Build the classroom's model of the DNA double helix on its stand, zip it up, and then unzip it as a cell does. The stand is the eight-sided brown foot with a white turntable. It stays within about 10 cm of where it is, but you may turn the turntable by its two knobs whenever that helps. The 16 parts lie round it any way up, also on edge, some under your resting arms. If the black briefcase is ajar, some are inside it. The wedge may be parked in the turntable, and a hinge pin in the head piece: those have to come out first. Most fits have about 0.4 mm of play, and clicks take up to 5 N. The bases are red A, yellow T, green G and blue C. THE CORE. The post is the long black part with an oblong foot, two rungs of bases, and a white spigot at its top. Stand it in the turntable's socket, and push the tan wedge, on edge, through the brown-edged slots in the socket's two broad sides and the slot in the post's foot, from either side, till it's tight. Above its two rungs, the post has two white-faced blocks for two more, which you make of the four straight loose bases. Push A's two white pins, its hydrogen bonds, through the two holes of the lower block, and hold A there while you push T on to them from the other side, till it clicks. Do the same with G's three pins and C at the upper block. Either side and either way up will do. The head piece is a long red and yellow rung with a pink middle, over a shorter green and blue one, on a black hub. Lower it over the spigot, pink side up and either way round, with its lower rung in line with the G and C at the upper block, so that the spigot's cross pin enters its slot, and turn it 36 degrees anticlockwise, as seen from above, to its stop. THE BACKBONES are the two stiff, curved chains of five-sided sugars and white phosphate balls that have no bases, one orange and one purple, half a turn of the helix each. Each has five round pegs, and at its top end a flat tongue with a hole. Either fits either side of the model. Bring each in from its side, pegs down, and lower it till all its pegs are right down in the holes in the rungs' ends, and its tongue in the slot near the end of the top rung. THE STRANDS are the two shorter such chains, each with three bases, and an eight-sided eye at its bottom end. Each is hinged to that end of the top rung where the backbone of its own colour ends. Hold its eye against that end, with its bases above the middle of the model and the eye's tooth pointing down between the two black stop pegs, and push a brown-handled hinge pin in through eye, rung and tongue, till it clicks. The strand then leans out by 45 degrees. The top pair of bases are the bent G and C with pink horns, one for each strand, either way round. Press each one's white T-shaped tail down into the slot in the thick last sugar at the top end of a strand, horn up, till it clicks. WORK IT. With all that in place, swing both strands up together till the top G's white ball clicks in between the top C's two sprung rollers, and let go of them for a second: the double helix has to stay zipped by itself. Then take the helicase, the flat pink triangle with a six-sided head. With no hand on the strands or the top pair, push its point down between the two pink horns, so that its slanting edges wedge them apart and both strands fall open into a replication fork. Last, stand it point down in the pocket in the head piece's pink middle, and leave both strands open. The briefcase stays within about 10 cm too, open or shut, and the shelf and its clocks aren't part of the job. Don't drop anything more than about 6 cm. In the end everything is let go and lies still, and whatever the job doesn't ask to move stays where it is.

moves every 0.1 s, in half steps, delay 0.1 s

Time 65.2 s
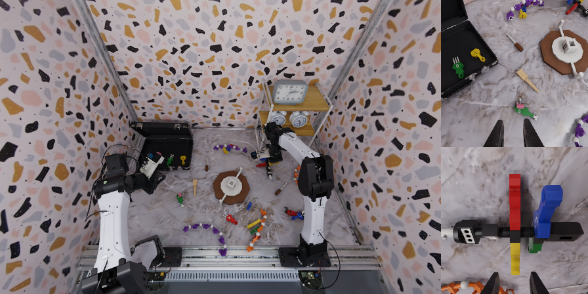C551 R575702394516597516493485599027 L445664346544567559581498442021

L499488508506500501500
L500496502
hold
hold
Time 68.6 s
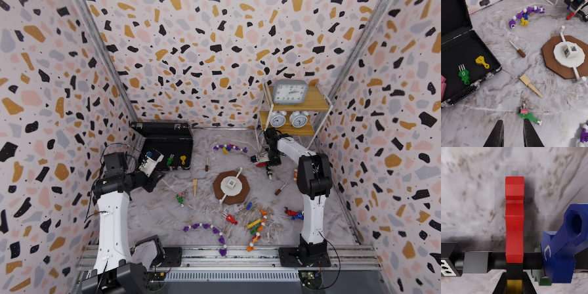C551 R576712396516597518491483598011 L445661348544565562581500441021

R501488492496500499490
R502472484492500499490
R502458488496500499490
R500442500
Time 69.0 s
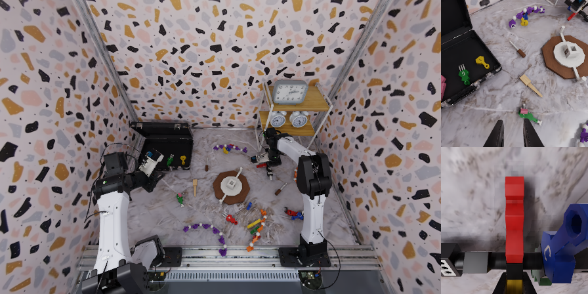C551 R576711395516598515491486599011 L445661348544565562581500441021

R499436508506500501490
R498430512508500501490
R499446508508500501490
R499458504506500501490
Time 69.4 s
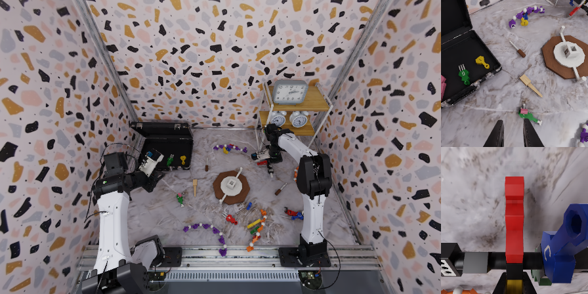C551 R576705396516598515491486599011 L445661348544565562581500441021

R500470500
R500470502506500501490
R499470506508500503490
R499470508508500503490
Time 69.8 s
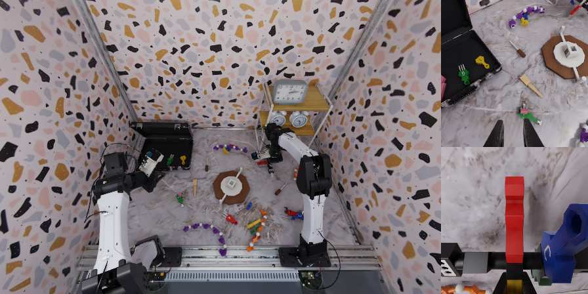C551 R576705395516598514491487599011 L445661348544565562581500441021

R499470508508500501490
R499472506508500501490
R499476504506500501490
R498482502
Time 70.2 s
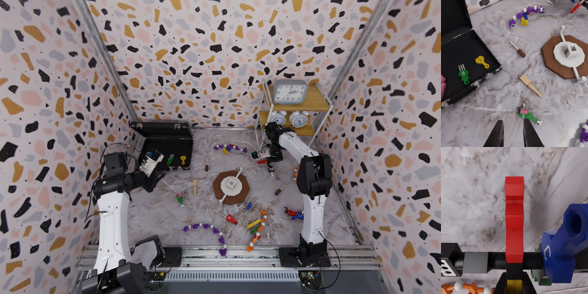C551 R576703396516597516491486599011 L445661348544565562581500441021

R498490502
hold
hold
hold
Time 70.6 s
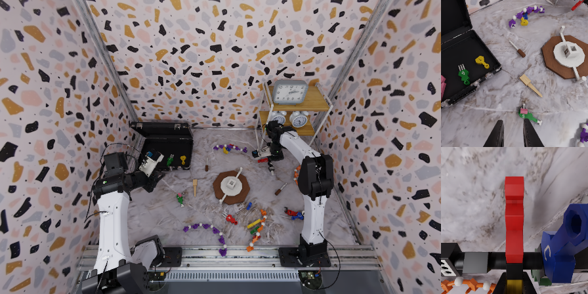C551 R576701396516597517492484598011 L445661348544565562581500441021

R469500502505520521490 L536480515507526495524
R439498503510540542490 L570462530511554492524
R419494500510552554490 L610442552518578484512
R413490498510554560490 L632430568523592479500
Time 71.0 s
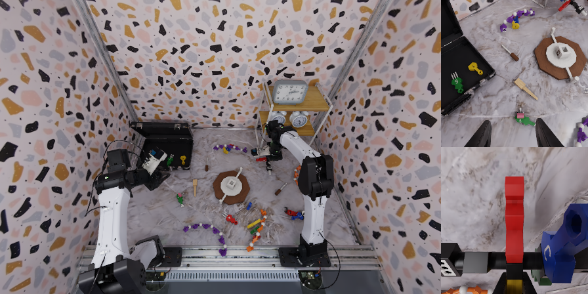C551 R572700397506598519507481598011 L452658352557563554569500428044

R406490491503556563490 L648438564524594475500
R399490487497556564490 L657438557526592471500
R389484484490558571490 L663452546522586471500
R382478481485560577490 L662468540518580470500
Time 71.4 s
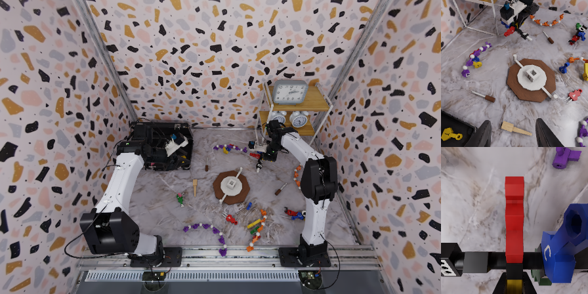C551 R562698395488597520534485593011 L473653363580554528533500406044

R381470473478560580490 L642484527514566474500
R381460469472560581490 L623494516509554477500
R384454465466554580490 L590494505507540481500
R388450462463550577490 L572492502507530483500
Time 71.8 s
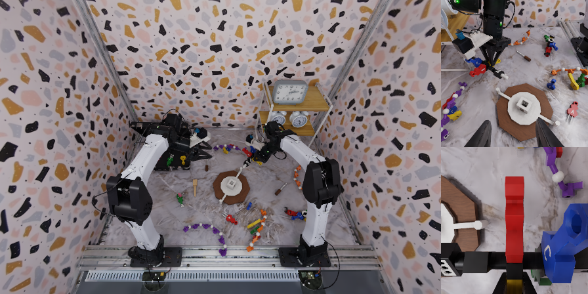C551 R548693390462590519561509579011 L496653369589545502500503400044

R397450461459542573490 L543490498504520486500
R405448458456538568490 L523490497501512490500
R406440454450534569490 L510488499501508492500
R407434446441532572490 L506490499499506492500
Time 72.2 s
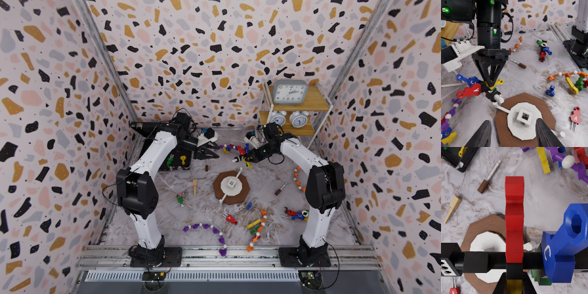C551 R536686384439578514569543558011 L502653369591542495492505400044

R410426436435526571490 L506492499499506492500
R415422429429520571490 L506494499499504494500
R427426429435512561490 L506496501499504494500
R439434431438506552490 L504496501
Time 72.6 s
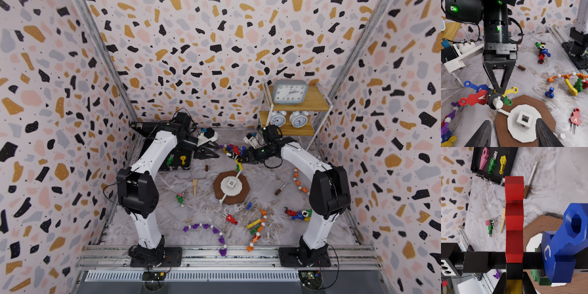C551 R525677375420560505559576528011 L502653369591540494491506401044

R454448441452500540490 L502496500
R463460450461498533490
R472472460470496526490
R477478466477494521490
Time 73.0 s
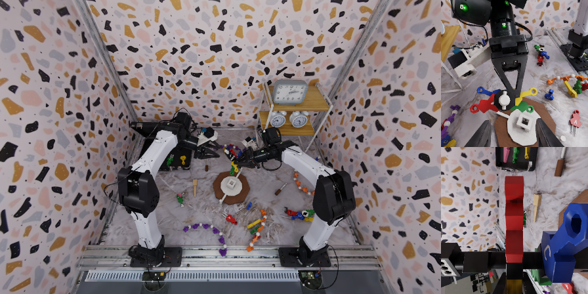C551 R520670367411545495545589503011 L503652369592538492489506401044

R481482477486494516490
R484488484494494513490
R488492486498494512490
R488494488501494510490
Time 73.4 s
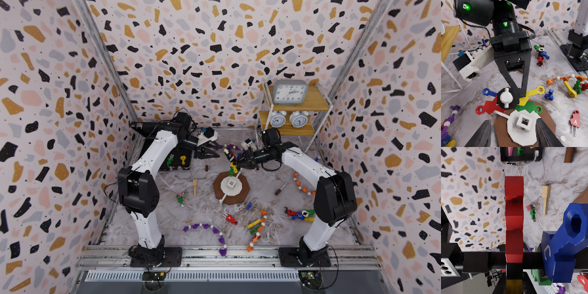C551 R519668365410542493543590497011 L503652369592538492489506401044

R487494490501494510490
R487496490501494508490
R489496492501494508490
R493496495501496506490
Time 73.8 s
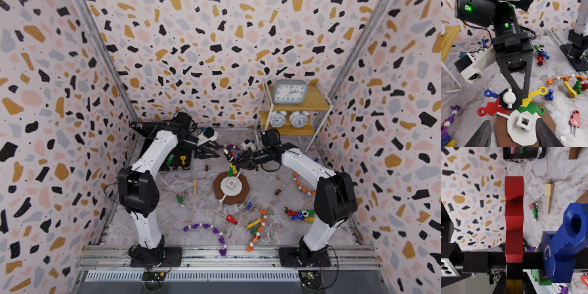C551 R518668364409540491540591497011 L503652369592538492489506401044

hold
hold
hold
hold
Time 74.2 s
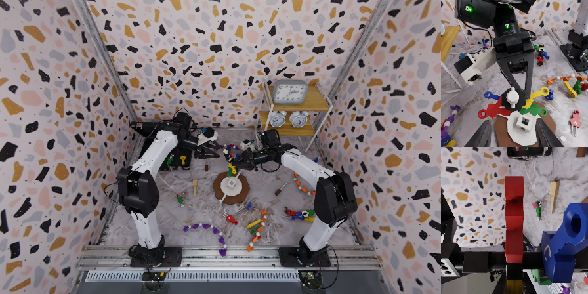C551 R517668364408538490538592498011 L503652369592538492489506401044

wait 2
L515504506502498500500
L529508512502496500500
L531510512
L530516504
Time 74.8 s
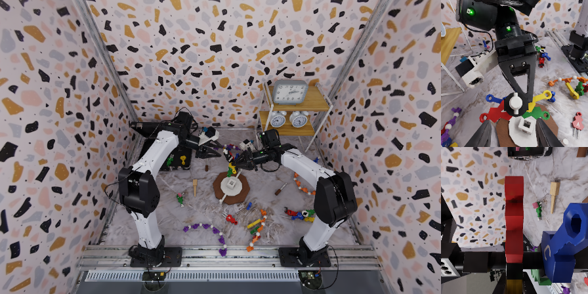C551 R517668364408538490538593498011 L506652370592537492489507401044

L522518501
L520520499
L519512497499498504500
L515506496
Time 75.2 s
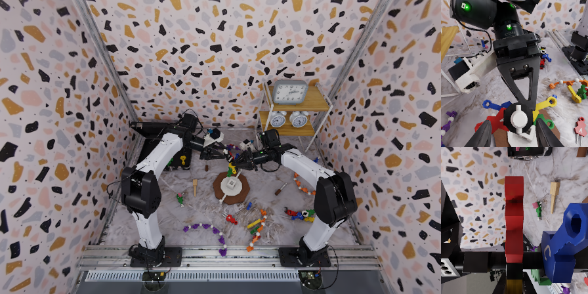C551 R517668364408538490538593498011 L510655370592538492489505401044

L513506494
L513508494502500502500
L511508492
L507504495
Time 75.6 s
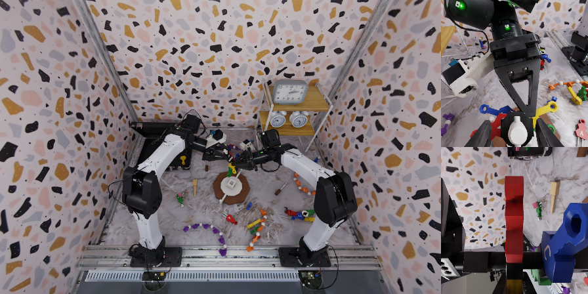C551 R517668364408538490538592498011 L512656369592538491488504401044

L503504496
L501504496
L499504496
L499504496
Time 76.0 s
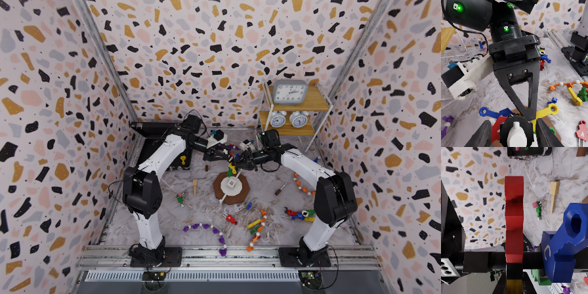C551 R517668364408538490538592498011 L512656369592538491488505401044

L499504496
hold
L500494498
L500490498
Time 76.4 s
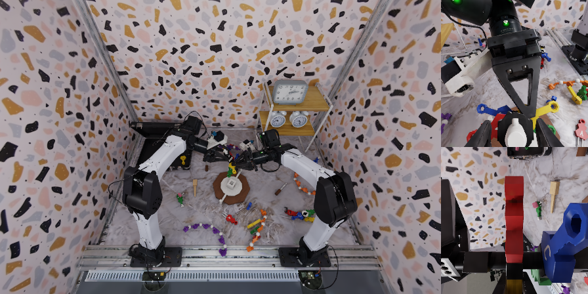C551 R517668364408538490538592498011 L512657368592539491489504401044

L500492498
hold
hold
hold
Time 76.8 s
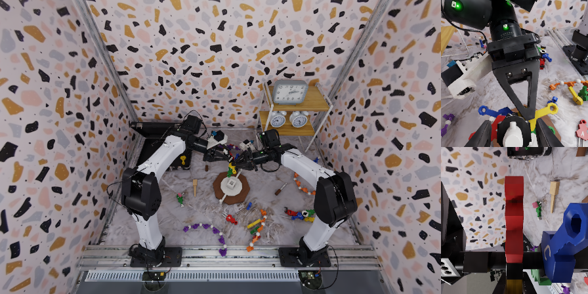C551 R517668364408538490538592498011 L512656368592539492489505401044

hold
L500502500498500500460
L500502500498500500460
L500502500498500500473
L500502500498500500473
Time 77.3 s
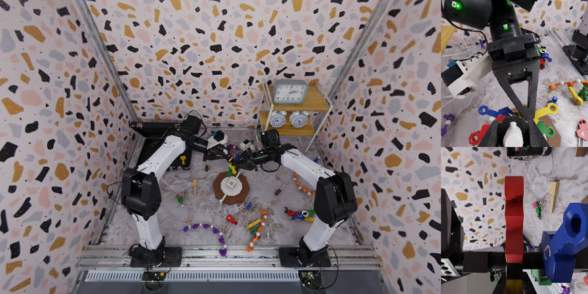C551 R517668364408538490538592498011 L512656368592539492489505401028

L500502500498500500473
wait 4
R500500500500500500516
R500500500500500500516
R500500500500500500513
hold
R500504502
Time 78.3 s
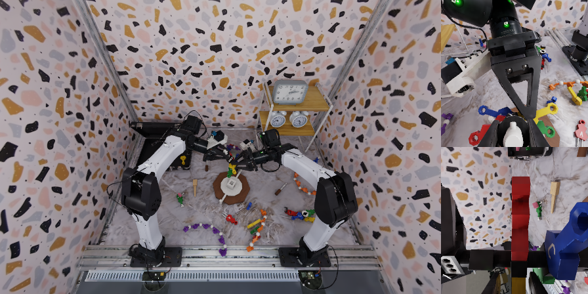C551 R517667363408538490538592499025 L512656368592539492489504401028

R500504502
R514498504500504500500
R527492506502508500500
R536488505502510500500
R540484506504512501500
R543486512512512502500
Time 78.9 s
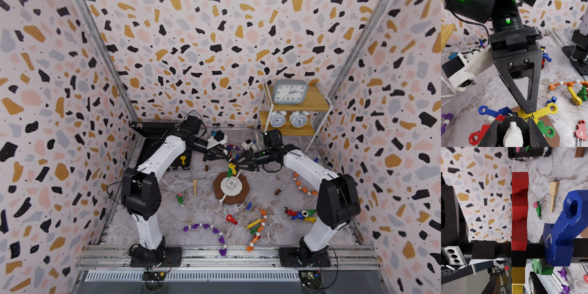C551 R520666363408538493538593499025 L512656368592539492489504401028

R544488515518510501500
R536512513543500496500 L503534492501502524490
R529532506566490491500 L506568485499502548490
R523560491581480485500 L519576481502508557490
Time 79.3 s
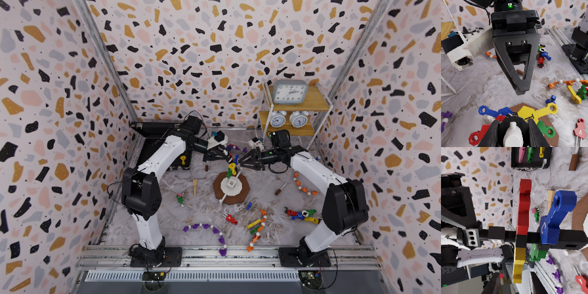C551 R525665363407538499537592508025 L513658368590543491489503401028

R525574483591474483500 L524572477504512557490
R527576480596470482500 L521554483506512545490
R528576476596468480500 L514538486507510535490
R528574474594466479500 L508528489506508527490
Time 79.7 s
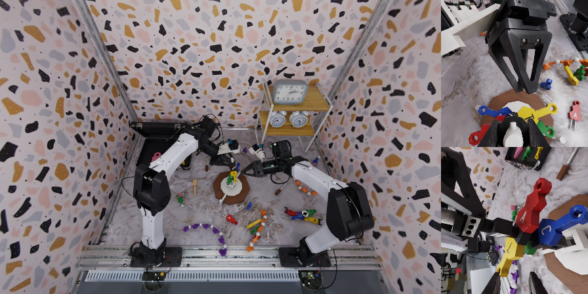C551 R529677358410544502540579546025 L519667364577563486481501402028

R529574470592464479500 L505522493507506523490
R527572466580468481500 L500516498506504515490
R527568464567470483500 L498512502505502511490
R523554467550476487500 L495508505503500507490
